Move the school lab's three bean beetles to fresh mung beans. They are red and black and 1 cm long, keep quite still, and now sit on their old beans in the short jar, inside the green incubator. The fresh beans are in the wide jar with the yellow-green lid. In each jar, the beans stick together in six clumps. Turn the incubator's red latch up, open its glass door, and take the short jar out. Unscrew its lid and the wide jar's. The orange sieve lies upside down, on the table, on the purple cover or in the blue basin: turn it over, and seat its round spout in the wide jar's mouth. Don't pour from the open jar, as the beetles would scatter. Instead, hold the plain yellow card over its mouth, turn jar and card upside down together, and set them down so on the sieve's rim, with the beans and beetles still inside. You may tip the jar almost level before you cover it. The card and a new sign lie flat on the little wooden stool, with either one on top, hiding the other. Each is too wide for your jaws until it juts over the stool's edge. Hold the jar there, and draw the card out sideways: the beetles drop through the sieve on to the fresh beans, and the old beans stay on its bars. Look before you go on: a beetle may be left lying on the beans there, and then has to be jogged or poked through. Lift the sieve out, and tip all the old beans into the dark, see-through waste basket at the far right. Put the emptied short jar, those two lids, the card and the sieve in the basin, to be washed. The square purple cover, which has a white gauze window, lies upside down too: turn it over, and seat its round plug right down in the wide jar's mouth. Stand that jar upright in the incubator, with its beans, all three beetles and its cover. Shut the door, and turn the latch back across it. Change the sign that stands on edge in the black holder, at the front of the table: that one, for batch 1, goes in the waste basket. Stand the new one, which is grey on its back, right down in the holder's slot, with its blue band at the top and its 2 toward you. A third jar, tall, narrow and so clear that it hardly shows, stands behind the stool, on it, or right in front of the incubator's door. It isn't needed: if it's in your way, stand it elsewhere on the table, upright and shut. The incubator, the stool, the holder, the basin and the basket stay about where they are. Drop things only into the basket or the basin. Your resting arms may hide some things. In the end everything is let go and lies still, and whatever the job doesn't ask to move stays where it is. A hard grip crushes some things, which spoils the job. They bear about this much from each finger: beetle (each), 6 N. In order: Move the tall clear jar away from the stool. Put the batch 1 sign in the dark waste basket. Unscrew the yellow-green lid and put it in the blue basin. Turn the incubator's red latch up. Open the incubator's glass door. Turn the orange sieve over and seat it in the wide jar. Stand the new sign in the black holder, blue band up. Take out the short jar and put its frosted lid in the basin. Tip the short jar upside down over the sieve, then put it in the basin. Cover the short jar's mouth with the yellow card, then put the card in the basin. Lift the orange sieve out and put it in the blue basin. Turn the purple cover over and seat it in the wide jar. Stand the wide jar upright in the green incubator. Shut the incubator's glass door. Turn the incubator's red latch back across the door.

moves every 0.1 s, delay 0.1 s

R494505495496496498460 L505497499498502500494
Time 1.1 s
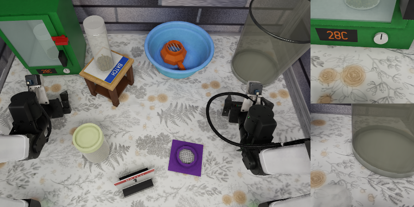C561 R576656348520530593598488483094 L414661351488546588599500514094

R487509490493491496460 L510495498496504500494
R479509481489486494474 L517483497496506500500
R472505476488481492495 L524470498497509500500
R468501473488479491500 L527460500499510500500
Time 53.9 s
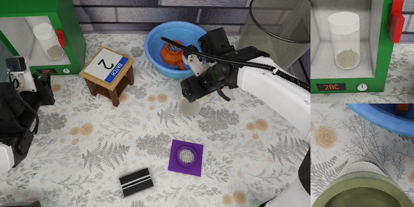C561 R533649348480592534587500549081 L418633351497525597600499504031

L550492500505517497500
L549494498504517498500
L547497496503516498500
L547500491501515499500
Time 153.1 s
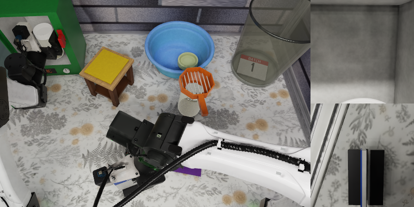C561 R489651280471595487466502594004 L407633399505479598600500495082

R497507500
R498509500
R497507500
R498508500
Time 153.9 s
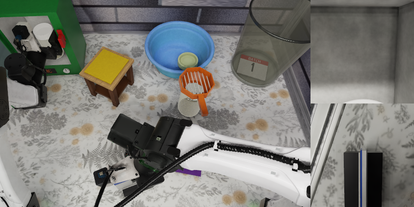C561 R488654281470595488466501594004 L407632398505479598600500495082

R500498499
R500499499
R500501499
R500503499
R500505499
R500506499
R499507499
R499506499
R499506499
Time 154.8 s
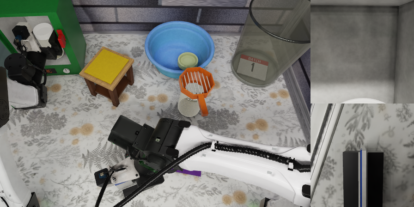C561 R489656281470595488466501594004 L407633398505479598600500495082

R499506499
R499506498
R499508498
R500508498
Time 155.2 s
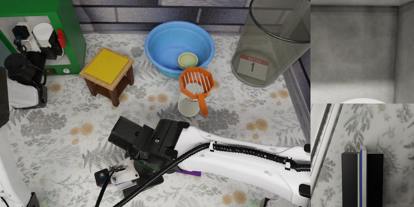C561 R488657281470595488466500594004 L407633398505479598600500495082

R500500500
hold
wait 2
R500500500500500500540 L500500500500500500460
R500500500500500500540 L500500500500500500460
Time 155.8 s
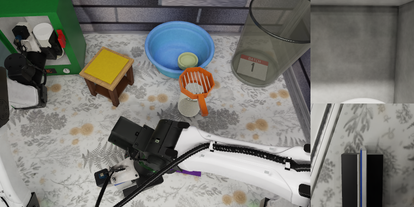C561 R488657281469595488466500594010 L407633398505479598600500495074

R501496499500500500540 L500500500500500500476
R502491499500500501540 L500500500500500500479
R505481501500500501540 L500491497502500500479
R506471503501499502523 L501483494503500500479
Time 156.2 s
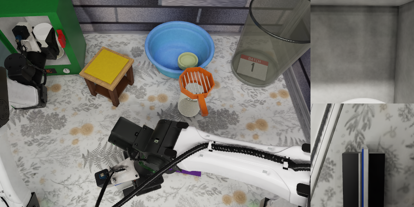C561 R489657281471595488466502594076 L407633398505479598600500495062

R506463507505499504506 L502476481505501501490
R506459511509499506500 L502471470507501501490
R506464511514499508500 L503472461507501501490
R504471509517498509500 L503475456508502501490
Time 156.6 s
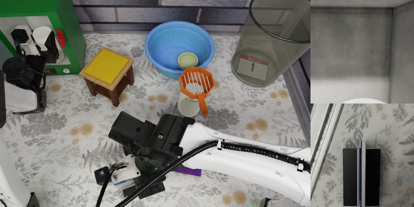C561 R490651282470595491465498594090 L408632393505480598600500495062

R502479507517497508500 L501478460508502501490
R503482508519497508500 L503483460504503500490
R501480508522496509500 L506486460501504499490
R501480508519497509500 L507486467501504499490
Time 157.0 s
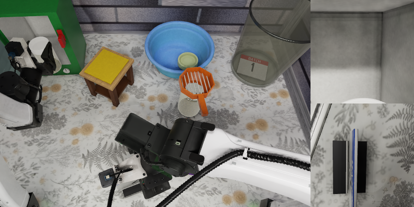C561 R492646284465594503464483592090 L409632380506482598600500494062

R500475510521497511500 L512478471497508497490
R500473511524497512500 L517474474492511495490
R502473510525497512500 L522468473487515493490
R501470510526497512500 L525467476484516492490
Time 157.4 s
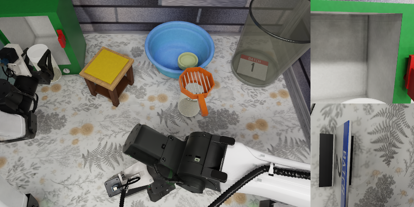C561 R494643285459590518461465585090 L413626369512486598599497487062

R498473512521498511500 L520485484484514493490
R498473512521499511500 L520496486479514492490
R500474511522499511500 L520497486477515491490
R501475508520499510500 L517491488481513492490
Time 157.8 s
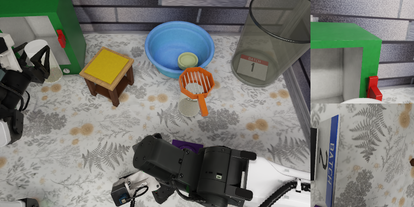C561 R495639286453582533461448576090 L420616362525496597596490475062

R501472509521498511500 L520477484484514492490
R500469510522498512500 L522476482482515492490
R500473509519499512500 L519482483483513492490
R500471509520499512500 L521477481483513492490
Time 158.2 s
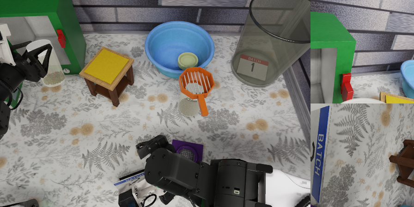C561 R496635287448573544461434564090 L426609358537508592591480465062

R500469509521499513500 L523478479482514492490
R500471508519499512500 L521479481484513493490
R501467508521499513500 L528478478485515493490
R501464508523498514500 L535481475485517492490
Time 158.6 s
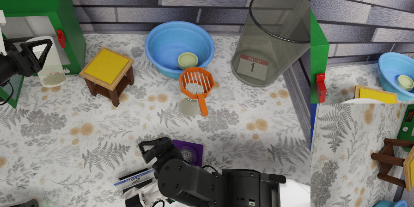C561 R498632288442563553463423551090 L431601353548517586586470458062

R501468506519499513500 L529486480488514493490
R502466507521499513500 L534492480487515493490
R502463507523499515500 L537499481484516492490
R505462506526498516500 L544499479483518491490
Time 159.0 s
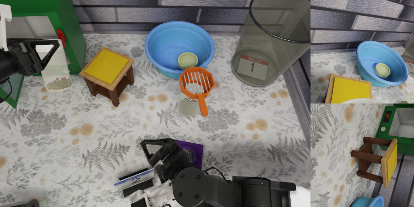C561 R499628289437549560466413536090 L439599348560524576578460452062

R506459506527498517500 L546498478482519490490
R507454507528498518500 L546501477480519490490
R508452508528498518500 L545501477480519490490
R508452506527497518500 L545499477481519490490
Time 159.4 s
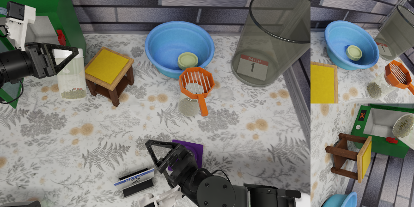C561 R501624290430530565471405513090 L453599343574530560565446446062

R507452503527496519500 L545497477482518491490
R505457501522496517500 L535495482485514492490
R506458500520496516500 L535491482488513493490
R507458499520497516500 L536489481489512493490
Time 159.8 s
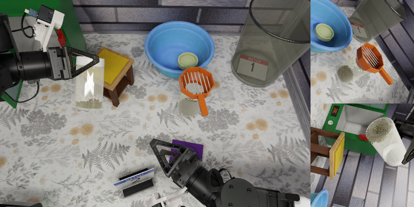C561 R502618291426511566478403491090 L466600337585533542553434446062

R510459499520497517500 L541487480489513493490
R511462498520497516500 L544484480490514493490
R511463499519497516500 L543482482491514493490
R511462498519497516500 L542482483491513493490
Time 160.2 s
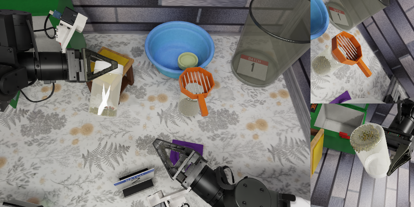C561 R503614292423496564485404476090 L478599331590532528543427446062

R510466497516497514500 L531484487494510494490
R507469498514497512500 L529484488495509494490
R506472500512498511500 L527484489495509494490
R505475501510499510500 L527484490496509495490
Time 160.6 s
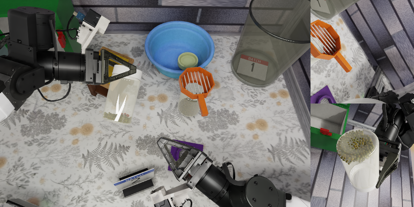C561 R504610293422484561491407464090 L489597326594531517535422448062

R505478500509499509500 L525485490496509495490
R506478499508499509500 L520485492497507495490
R507479500507499509500 L515486494498506496490
R505484501505500508500 L513488495498505497490
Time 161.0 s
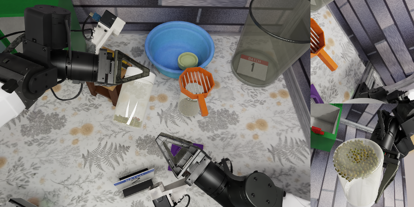C561 R503608294422480559493409459090 L495596323595529509530419449062

R504487502504500506500 L512490497499505497490
R503489502502501505500 L511493497498504498490
R503489503502501505500 L511495497498504498490
R502488504502502505500 L511494497498504499490
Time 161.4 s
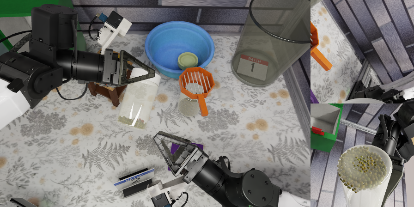C561 R502610295421480559492409459090 L498596322596529506528418450062

R502488505502502505500 L510493497499503499490
R504482503502502507500 L507492499500503499490
R506477502503501509500 L504493499
R507475500503501509500 L503493501
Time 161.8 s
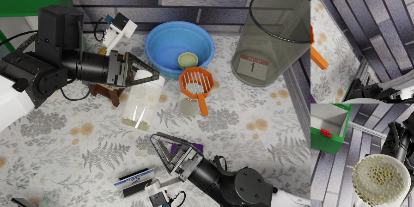C561 R501613296421485559488409461090 L500596321596529504527418450062

R507475500503501509500 L503494500
R506475500503501509500 L503495500
R506475500503501509500 L502496500
R506477500503501509500 L502498499
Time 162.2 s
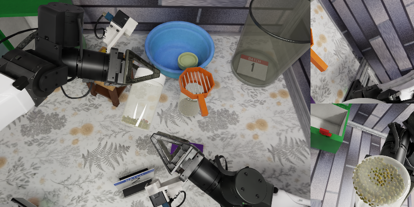C561 R501612296421483560489409460090 L501595322596529504527418450062

R505482500503500507500 L501499498
R503489500502500504500 L501499498
R501495500 L500499498
hold
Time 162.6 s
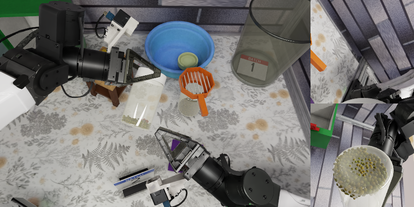C561 R502607296423477560495410458090 L501594322596528503526417450062

hold
R499502499
R499502499
R499502500
R499502500
R499502500
R500502500
R500502500
R500502500
R500502500
R500502500
R500502500
R500502500
hold
R496499503499499501500
R492495507499499502500
R485492514
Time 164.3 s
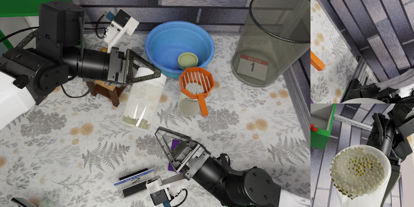C561 R502607296423477559495409458090 L501594322596528502526417450062

R482488518
R484486516501499503500
R486487513501499504500
R488489509501499503500
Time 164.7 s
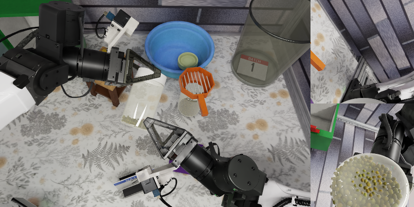C561 R496606302423478560494409459090 L501594322596528502526417450062

R489491508
R491492508
R492493508
R494494506
